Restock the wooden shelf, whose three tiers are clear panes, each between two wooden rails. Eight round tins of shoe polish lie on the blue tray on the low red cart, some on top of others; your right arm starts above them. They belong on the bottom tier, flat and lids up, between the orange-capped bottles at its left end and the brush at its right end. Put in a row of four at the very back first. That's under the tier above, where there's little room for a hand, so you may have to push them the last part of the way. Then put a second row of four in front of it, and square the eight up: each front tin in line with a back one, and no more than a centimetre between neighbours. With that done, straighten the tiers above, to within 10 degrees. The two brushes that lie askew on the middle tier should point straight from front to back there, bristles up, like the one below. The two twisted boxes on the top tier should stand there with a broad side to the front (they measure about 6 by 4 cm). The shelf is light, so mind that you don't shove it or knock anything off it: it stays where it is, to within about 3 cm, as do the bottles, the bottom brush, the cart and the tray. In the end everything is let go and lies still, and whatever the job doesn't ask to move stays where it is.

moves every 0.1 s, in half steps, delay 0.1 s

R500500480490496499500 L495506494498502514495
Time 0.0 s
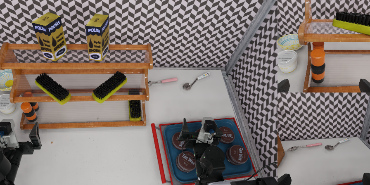C556 R572691349503509600600501497094 L417692340496513599600498504093

R501498458480490500500 L491512491493504529495
R501496436470486499500 L488516485490508541492
R500506424460482500500 L486516483491510549495
R497540418445478496500 L486512483492512553492
R497566414433476495500 L490510483494514555494
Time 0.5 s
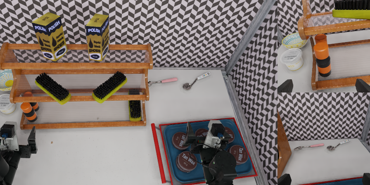C556 R573682340497513599600502502094 L415695338496518598599515502083

R492572412429476494500 L490508485494516555492
R490558411433474493500 L490508483494516555495
R488550405437472493500 L490506485494516555492
R491546400439472493500 L492506485494518555494
R488540405443474492500 L492508485492518555492
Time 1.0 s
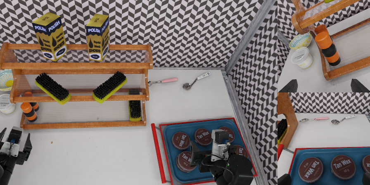C556 R574687327489540591599500512094 L412699335496522597591541494072

R486532411449474493500 L492510483492518555495
R484526425459478494500 L492510483492520555492
R487518439469482495500 L492512483492520553495
R488508459482486498500 L492512483492520553492
R491498477490490499500 L494512483492522553495
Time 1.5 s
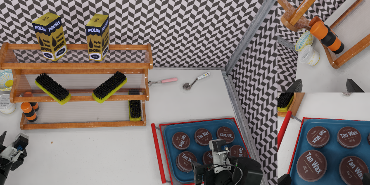C556 R573692313482565574597500523094 L409702332497528596571568483059

R495490489498494500500 L494512485492522553492
R495486494 L494512485494522553495
R496482498 L496512484493522549492
R496482500 L496512484493522545494
R498484500 L497510488494520539500
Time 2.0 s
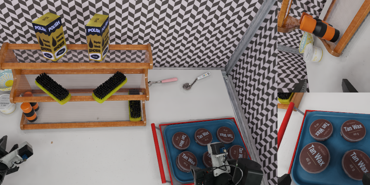C556 R573693310480568571597501526094 L406705329497532595545585472047

R498488500 L499508488496518537495
R498494500 L499506488496518535495
R498498500 L499508488496518533500
L499504492497514525500
L504500496500512516500
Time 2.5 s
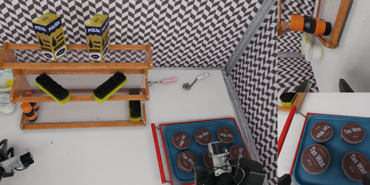C556 R573691310480567572596501526094 L404707327498536593524591466040

L508498497501508508500
L506496499500506504500
L506496499
L506496499
L504496500
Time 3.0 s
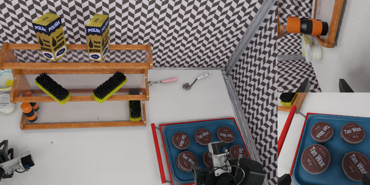C556 R573691310480567572596501526094 L405708327499536593518592464040

hold
hold
hold
hold
hold
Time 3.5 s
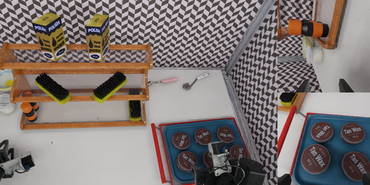C556 R573691310480567572596501526094 L405707327500536593518592465040

R492518501502498502500 L480500498
R484536502504496502500 L461500496
R474558503508494503500 L456500499
R470574503508494503500 L464498504
R473570515510498503500 L485500508500506500500
R479558526512500501500 L495502507500506500500
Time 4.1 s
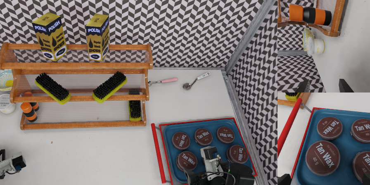C556 R568700310475565571595502532094 L398707325498535593519592466040

R486544538512502501500 L503502508
R493536543510506501500 L501502508
R497526543508506501500 L499502508
R498518538510506499500 L497502508
R500514534510504499500 L497502508
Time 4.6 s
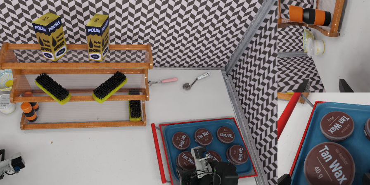C556 R564710315473564572594503533094 L398707325500536593518592465040

R499514526510504499500 L498500504
R500512516506504499495
R501510508506504499495
R502508504504502500492
R502510500502502500492
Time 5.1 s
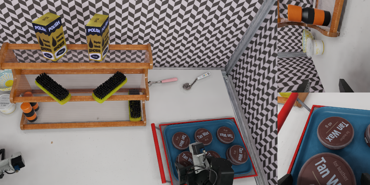C556 R564711319474562574595501532088 L398707326500536593518592465040

R502514496500502500492
R501514494500502500492
R503512494498502500492
R502508496498502498492
R500480500500500500492
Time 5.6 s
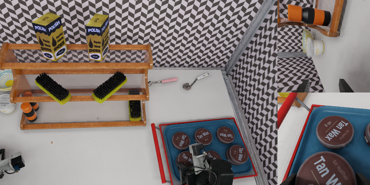C556 R564712319474562574595501532073 L398707326500536593518592465040

R500460500500500500492
R486436500500500500495
R472418503502500500495
R456418503500500500506
R454430501
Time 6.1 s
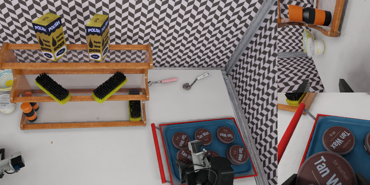C556 R560703319472560575594501534072 L397707326500535593518592465040

R449450510496508500500
R446458522498510500500
R443474534502512500500
R443474546506514501500
R440466557515512504500
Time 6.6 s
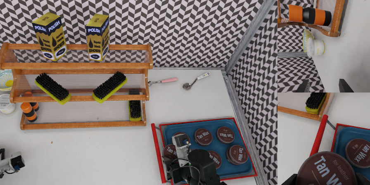C556 R546699319471565570593501537072 L397707326500535593518592465040

R435454567519512508500
R429450568521510510500
R423452567521510512500
R420456561521508512500
R418460557519508512500
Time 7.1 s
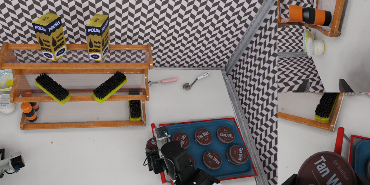C556 R532700327473564572593499536072 L397707326500535594518592465040

R417462551519508510500
R415464549517508510500
R414468544515508510500
R416474539515508508500
R415478535513508509500
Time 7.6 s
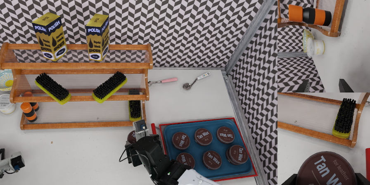C556 R515700333472560575593499536072 L397707326500535594518592465040

R417482533513508509500
R417482533513508509500
R415482531511508507500
R415484531511508507500
R415484529511506507500
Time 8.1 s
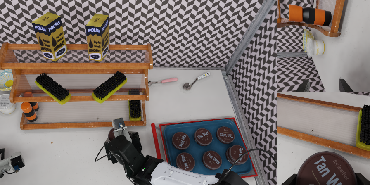C556 R498703336471558576593499536072 L397707326500535594518592465040

R418490527509506505500
R418494527509506505500
R416494527509506505500
R418496525508506503500
R420498523506506501500
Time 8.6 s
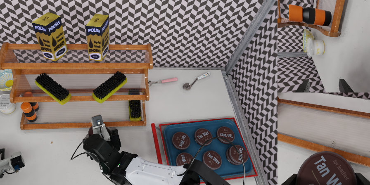C556 R480704340469554578593501536072 L397707326500535594518592465040

R420500521506506499500
R422504521506506499500
R424508520504506498500
R426512520504506496500
R428514520504506496500
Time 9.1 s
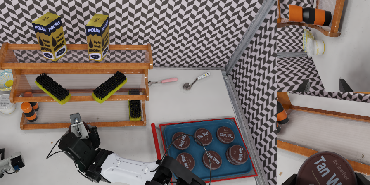C556 R462706343468551580593502536072 L397707326500535594518592465040

R432514519502506496500
R442516518502506496500
R455514515501506494500
R467512514501506494500
R475510513501506494500
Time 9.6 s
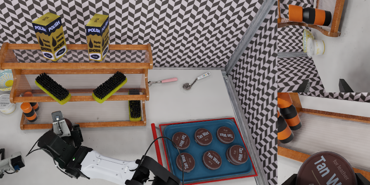C556 R448709346468550580593502536072 L397707326500535594518592465040

R479508510501504494500
R483508510501504494500
R487506507501504494500
R487506507502504496500
R487506507502504496500
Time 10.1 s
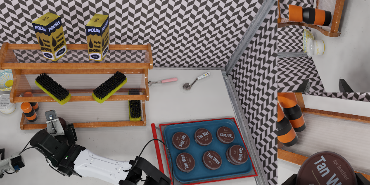C556 R443711348469551580594502535072 L398707326500535593518592465040

R487504507502504496500
R489504507502504496500
R496502504502504496500
R500502504502504496500
R502500504502504496500
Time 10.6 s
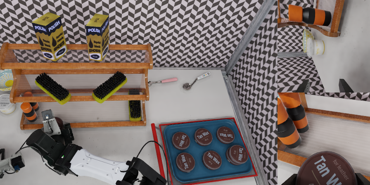C556 R440711348469551580594502535072 L398707326500536593518592465040

R502500504502504496500
R502498504
R502498504
hold
hold
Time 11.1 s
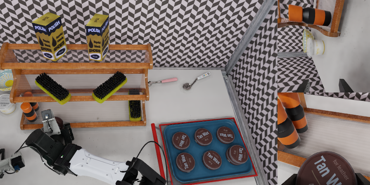C556 R440711349470551581594500534072 L398707326500536593518592465040

hold
hold
hold
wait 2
R492510515
R487520532
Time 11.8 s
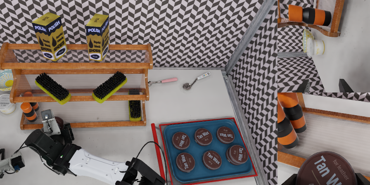C556 R440711349471551581594499534072 L398707326500536593518592465040

R486530538
R494538539
R502538534
R505530530
R506518519498498496514
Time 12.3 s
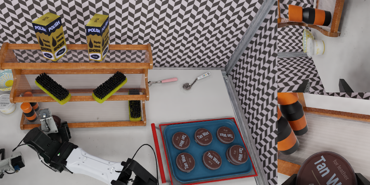C556 R436716353471550582594501533072 L398707326500536593518592465040

R504508514498496498511
R503506510498496498518
R505510506498496496510
R510498495498496496506
R514486482
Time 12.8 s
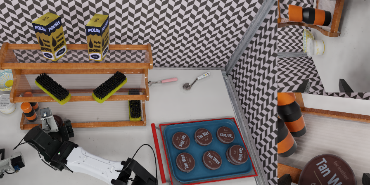C556 R436717354471549582595501532093 L398707326500536593518592465040

R523468469
R530434463
R546426461498500502500
R561422467501504506500
R574428478501508508500
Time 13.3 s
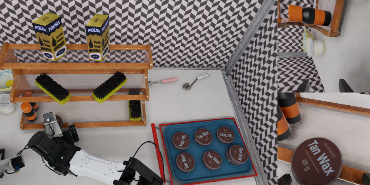C556 R443717348474554580594496533093 L398707326500536593518592465040

R581436489503510510500
R586444493503510512500 L525502503
R590450494503512510500 L551504507
R590450498503512510500 L574504510500496500500
R593446502503512512500 L572498514502490500500
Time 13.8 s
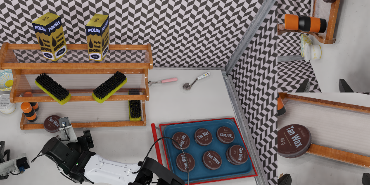C556 R458713342478555581595495530093 L404709326503538593517591462040

R595448502503512512500 L562490515506484501500
R596452498501512510500 L554490516508480501500
R594454496501512510500 L550490517508478499500
R596458494501512510500 L550494517506476499500
R598462493501512508500 L550496515506476497500
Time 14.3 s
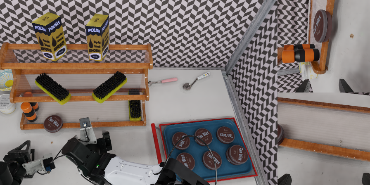C556 R476708340482555581597496523093 L424711328506538592514591461040

R598464493501512508500 L550496517506476497500
R598466493501512506500 L547496527506476497500
R598468491501512506500 L548490539508478497500
R599472489501512506500 L528488555506482497500
R601474487501510506500 L507494566502486496500
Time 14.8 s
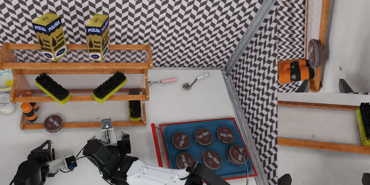C556 R493705337487556582599497517093 L440713331504539592514591461040

R601476487500510504500 L488500560498490496500
R599478487500510504500 L485508548496494498500
R597480485500510504500 L491512525494498499500
R597486483498508504500 L497510512
R598490479496508502500 L499504508
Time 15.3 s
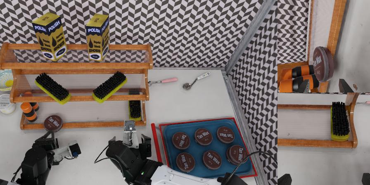C556 R512701335493556583600498509093 L440712339501539592517591461040

R596492479496506502500 L499500508
R596498475494506501500 L497498510
R597504471494504499500 L497496510
R595510470492504499500 L497496510
R595512468492502497500 L499500506
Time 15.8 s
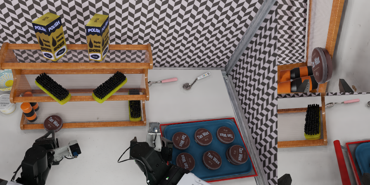C556 R530698332498555584600501501093 L440712340501540592517590460040

R593514470492502497500
R593516468492502497500
R593518466492500497500
R591518464490500497500
R589518464490500497500
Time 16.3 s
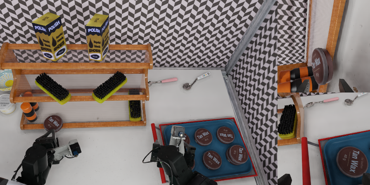C556 R548697329504555583600502494093 L440713340501540592517590460040

R587522464489498495500
R584526463487498495500
R582530461487496495500
R578528461488494497500
R576530462488494497500
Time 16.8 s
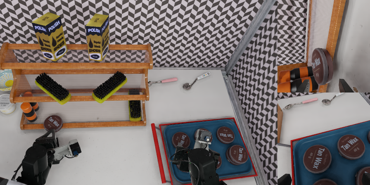C556 R566696326510556582599502486093 L440713340501540592517590460040

R570530462486492498500
R564530463486490498500
R562530463488490499500
R560532463488488501500
R557532468490486503500
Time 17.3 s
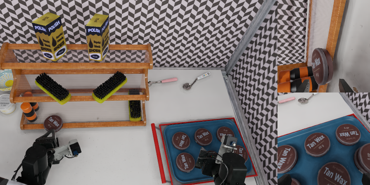C556 R588696320519558579597501476093 L440713340501540592517590460040

R553528472490484503500
R544526479494482503500
R533524486496478502500
R519516494500478502500
R514504502506478501500
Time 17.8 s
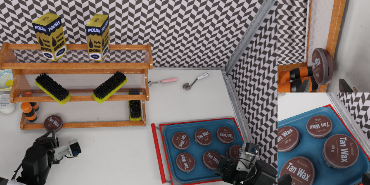C556 R604701314522564574596500471093 L440713340501540592517590460040

R513494509510480499500
R513488511512482499500
R509484511512484497500
R507480511512486497500
R501482510512486497500
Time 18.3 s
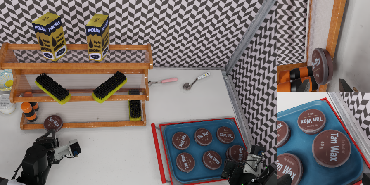C556 R609704313518566573597502474093 L440713340501540592517590460040

R503484510512488497500
R505488508510488497500
R507488507510490499500
R505488508510490499500
R499484508510490497500
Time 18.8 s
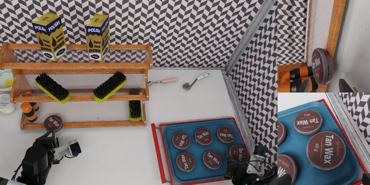C556 R612704314517566573597502476093 L440713340501540592517590460040

R495484509510490497500
R493484507510490497500
R493484507510490499500
R492486505510492499500
R492486505508492499500
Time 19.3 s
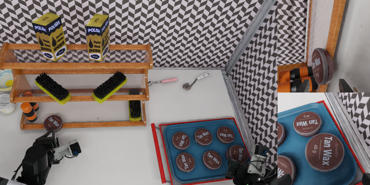C556 R612704314517565574597501477093 L440713340501540592517590460040

R492488505508494499500
R494492503506494499500
R496496500
hold
R496504498
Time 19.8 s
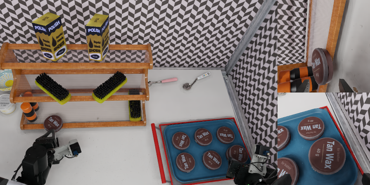C556 R612702315515562577598502480093 L440713340501540592517590460040

R498506498
R498506498
R498506498
R498506498
R498506496
R500506496
R500506496
R498506498
R500504498
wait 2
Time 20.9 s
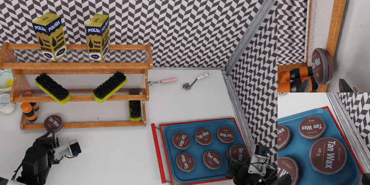C556 R611702315514561578598502481093 L440713340501540592517590460040

hold
R504514514 L500500504500512500500
R509526529 L499500510498526500500
R514534541 L486500518498526502500
R519532548 L480500522496524502500
R521520546506504495500 L491502529494516503500
R523506544509504493500 L497506532492510503500
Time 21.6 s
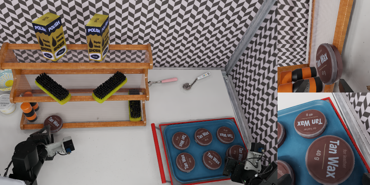C556 R612710319511565575598504481093 L435711344507539592516590460040

R518500538509504493500 L506510538492508503500
R516502533507504493500 L506512538492506503500
R513498525506504495495 L506514540492506503500
R510496517506502495495 L504514540492506503500
R509492511506502497492 L502516540492504503500
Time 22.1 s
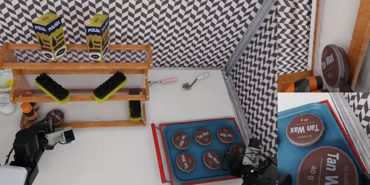C556 R614712324514564576598502480090 L435710354509540591515590459040

R505494510504502498492 L502520538492504503500
R503496508502502500492 L502522538492504503500
R503498506502502500492 L502522540492504503500
R503498506502500500492 L503518542492504503500
R502496504502500500492 L503514544492504503500
